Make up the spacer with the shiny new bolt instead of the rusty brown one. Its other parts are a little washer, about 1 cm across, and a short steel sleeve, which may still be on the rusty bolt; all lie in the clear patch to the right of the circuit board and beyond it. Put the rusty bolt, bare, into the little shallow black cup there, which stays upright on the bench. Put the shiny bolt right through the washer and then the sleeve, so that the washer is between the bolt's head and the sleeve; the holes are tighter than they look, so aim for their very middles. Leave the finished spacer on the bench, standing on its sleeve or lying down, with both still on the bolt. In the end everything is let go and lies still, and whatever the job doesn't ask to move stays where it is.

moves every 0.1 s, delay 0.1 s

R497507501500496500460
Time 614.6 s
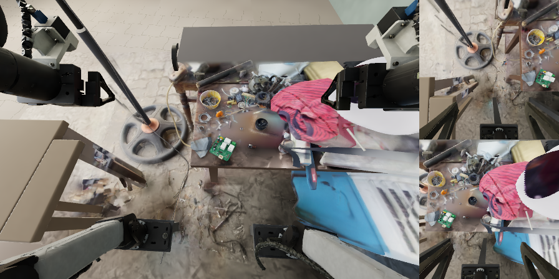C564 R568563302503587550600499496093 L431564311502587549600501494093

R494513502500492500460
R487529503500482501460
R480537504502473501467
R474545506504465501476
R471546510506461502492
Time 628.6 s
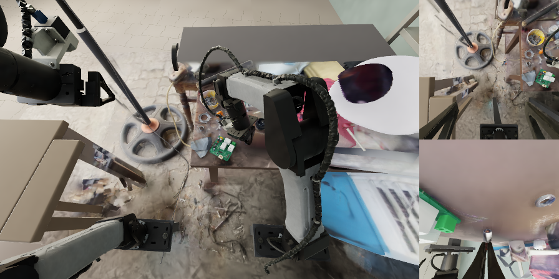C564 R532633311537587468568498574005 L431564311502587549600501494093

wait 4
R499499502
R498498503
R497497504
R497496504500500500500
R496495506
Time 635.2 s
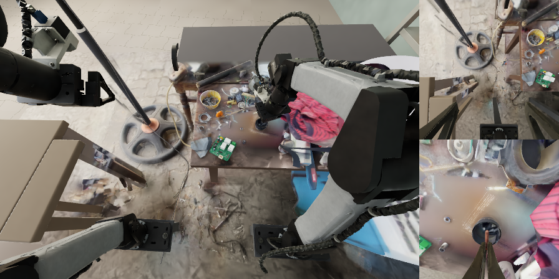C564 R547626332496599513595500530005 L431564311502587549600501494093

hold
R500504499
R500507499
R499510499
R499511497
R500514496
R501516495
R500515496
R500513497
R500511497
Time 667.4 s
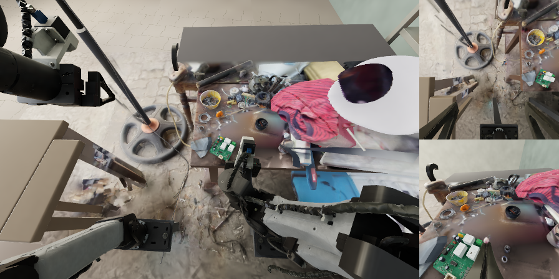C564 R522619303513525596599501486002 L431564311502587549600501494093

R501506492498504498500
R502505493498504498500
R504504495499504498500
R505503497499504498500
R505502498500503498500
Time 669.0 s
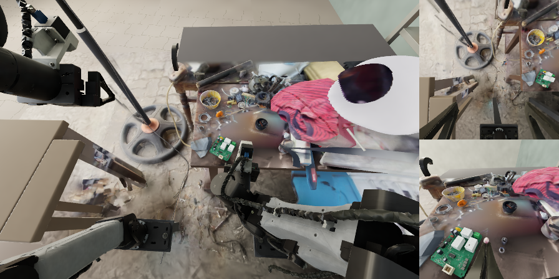C564 R522621300518527595598498482002 L431564311502587549600501494093

R504504510480497504500
R505510510475496503500
R505519506470494501500
R504526503467493500500
R504526502466493502500
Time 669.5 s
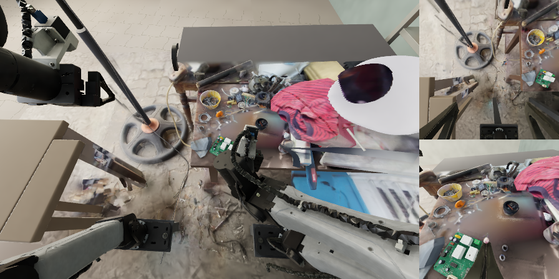C564 R524618307516545588598501481002 L431564311502587549600501494093

R503522501467492503500
R502521501467492504500
R501523499466492503500
R501524499466491503500
R501523498466491503500
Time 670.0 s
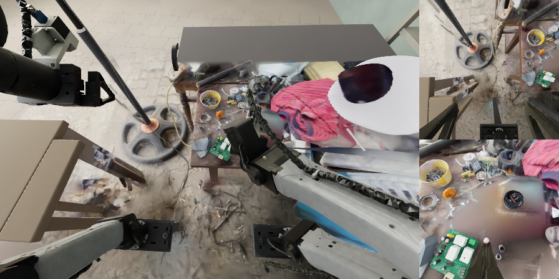C564 R527620313512572568598501482002 L431564311502587549600501494093

R501521497467491504500
R501519497467491504500
R501518496467491504500
R501517496467492504500
R501517495467492504500
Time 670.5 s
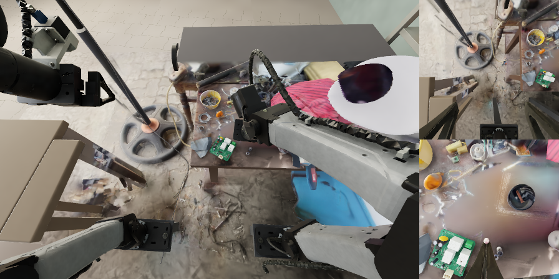C564 R529624318507591540599499486002 L431564311502587549600501494093

R502516493467492505500
R504516492466493505500
R504515491466493505500
R503515490467494505500
R503515486469494504500
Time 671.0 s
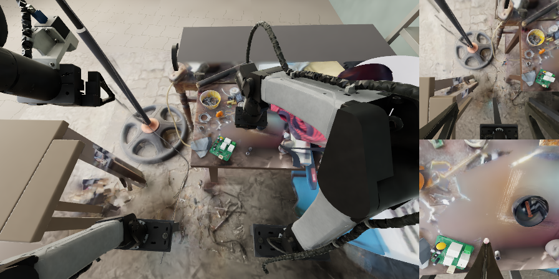C564 R530627325503599510599498490002 L431564311502587549600501494093

R503514483472495504500
R502513480478496504500
R502513480483497504500
R501513481486498504500
R500513486488498503500
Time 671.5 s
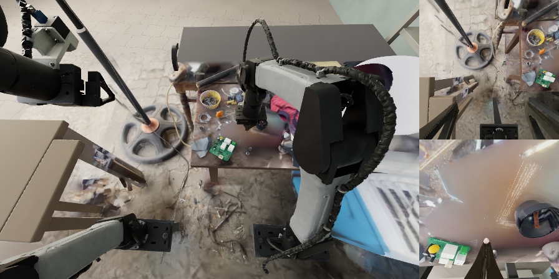C564 R531631325502599489600497494002 L431564311502587549600501494093

R500513489490499503500
R500511490491499503500
R500508489492499504500
R500507490493499504500
R500506490493499504500
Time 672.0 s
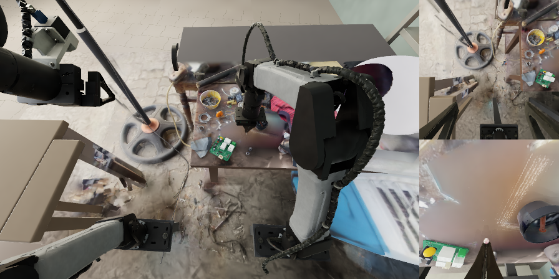C564 R531633325502599486600497495002 L431564311502587549600501494093

R500506490493499503500
R500506490493499503500
R500506491494499503500
R500504493496500502500
R500501496
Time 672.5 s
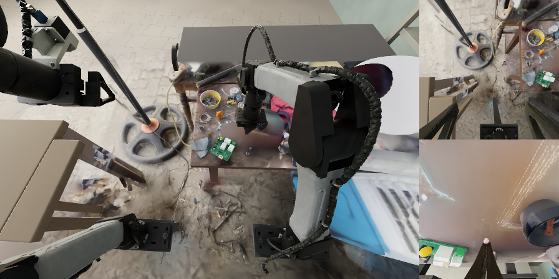C564 R531634323500598482600499495002 L431564311502587549600501494093

R500500497
R500501498
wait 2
R500504500
R500507501
R500509501
R500512501
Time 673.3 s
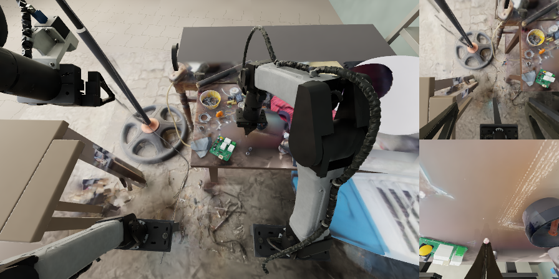C564 R531634322499598480600500495002 L431564311502587549600501494093

R500510501
R500507502
R499504503
R499503504
R499503503501500500516
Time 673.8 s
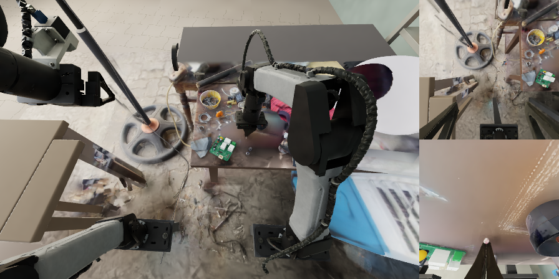C564 R531636322499598479600500495002 L431564311502587549600501494093

R500503502501500500516
R500502501500500500510
hold
hold
hold
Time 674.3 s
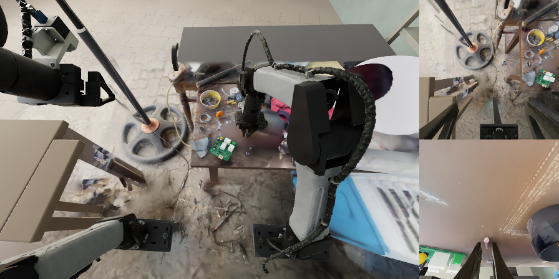C564 R531637322499598480600500495017 L431564311502587549600501494093

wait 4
R499494503501500500500
R499489506503500500500
R498484507503500500500
R498480506503500500500
R499474500504502500505
R500469494505505500505
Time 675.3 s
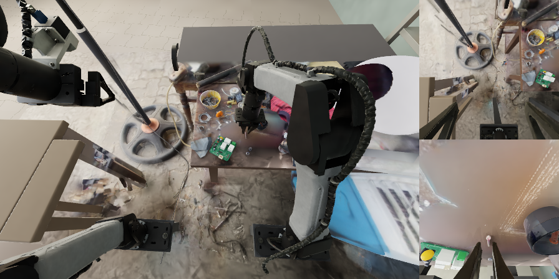C564 R530635324499598482600501495018 L431564311502587549600501494093

R500470480510514499500
R500472469515523498500
R499478462520531496500
R496483469525535495500
R496494477526535493500
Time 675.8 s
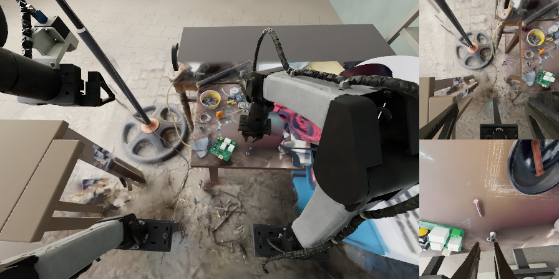C564 R531629310499599490597499476021 L431564311502587549600501494093

R497501483525535492500
R499509497519526494500
R501512507514518496500
R502506514511511498500
R502501513509507499500
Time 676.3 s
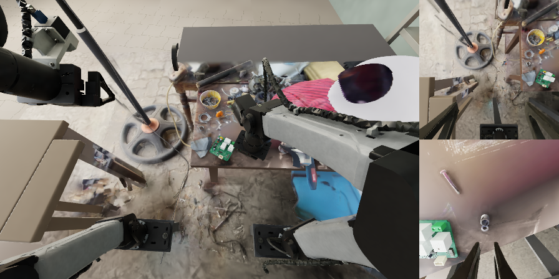C564 R530633301506600506586498450021 L431564311502587549600501494093

R502499509506505499500
R503499506505503499500
R503499504504503498500
R503499503503502498500
R503498503503502499500
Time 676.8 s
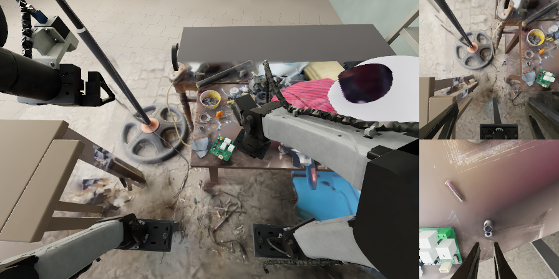C564 R530633303507599510584500446021 L431564311502587549600501494093

R502498502
R501498502
R500497501
R500496502
R499496501
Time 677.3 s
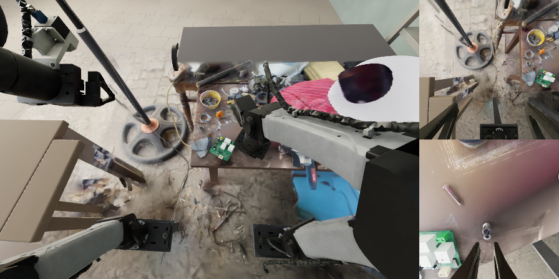C564 R531634303508599511583500445021 L431564311502587549600501494093

R499497501
R499498500
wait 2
R500504500
R500507500
R500510500
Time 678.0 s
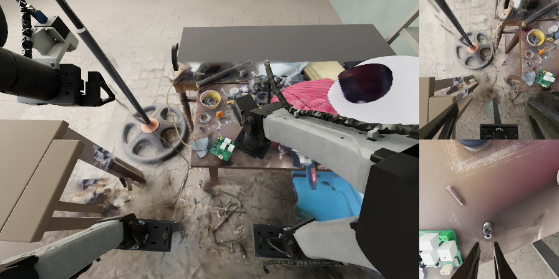C564 R531633303508599513583501445021 L431564311502587549600501494093

R500511499
R500512499
R500514499
R500514498
R500513498
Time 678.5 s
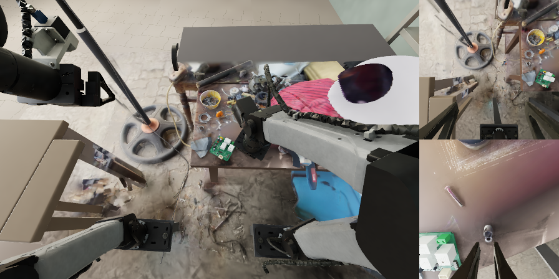C564 R531635303507599514583502445021 L431564311502587549600501494093

R500511498
R500510498
R501510497497500499500
R501510497497500499500
R501509497497500499500
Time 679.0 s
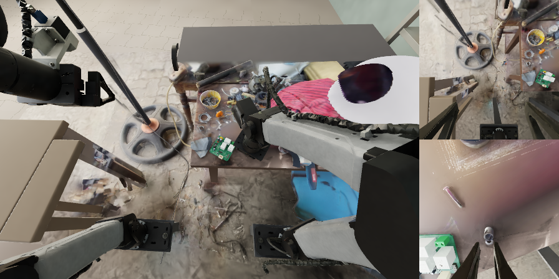C564 R530636304507599514583502445021 L431564311502587549600501494093

R500505498
hold
hold
hold
R500500500500500500495
R500500500500500500495
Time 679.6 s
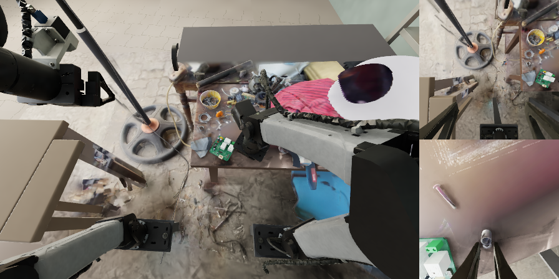C564 R531638303508599512583500445021 L431564311502587549600501494093

R500500500500500500494
R500500500500500500494
R500500500500500500494
R499500500500500500495
R499500500500500500495
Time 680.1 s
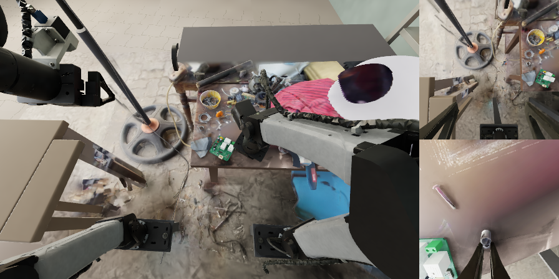C564 R531638303508599512583500445011 L431564311502587549600501494093

R500500500500500500495
R500500500500500500495
R500500500500500500495
R500500500500500500507
hold
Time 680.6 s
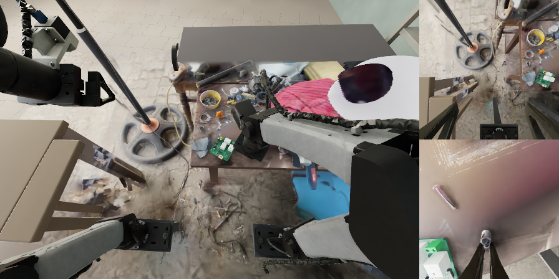C564 R531638303508599512583500445010 L431564311502587549600501494093

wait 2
R499493502501500501500
R499485505
R498478506503500501500
R497471507504500501500
R498467506504500501500
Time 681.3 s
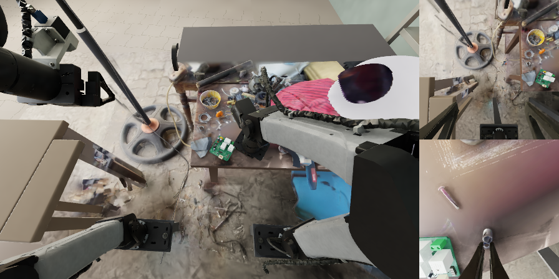C564 R531636304508599512583500445010 L431564311502587549600501494093

R500464505503500501500
R505473508
R508484508500499500500
R510493507
R508495507
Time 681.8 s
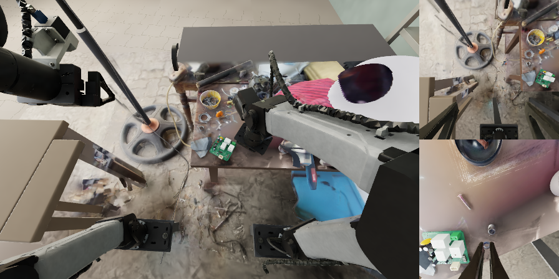C564 R531629307508599514582502444010 L431564311502587549600501494093

R504500505
R502502502499497500500
R500503501
R500504501499498500500
R500504500
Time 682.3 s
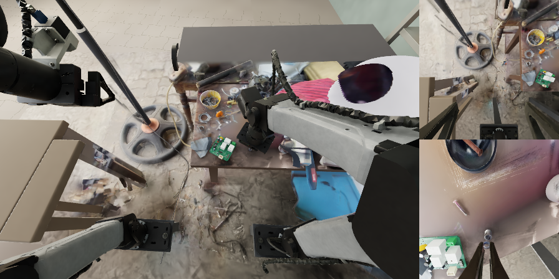C564 R533630307508599513583500444010 L431564311502587549600501494093

R500503499
hold
hold
hold
R501502499
R501505499
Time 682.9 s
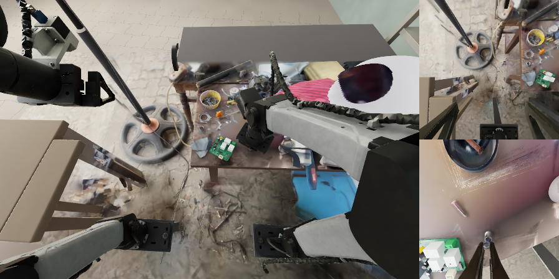C564 R533631307509599512583500444010 L431564311502587549600501494093

R501507500
R500507501
R500505501
R500502501
hold
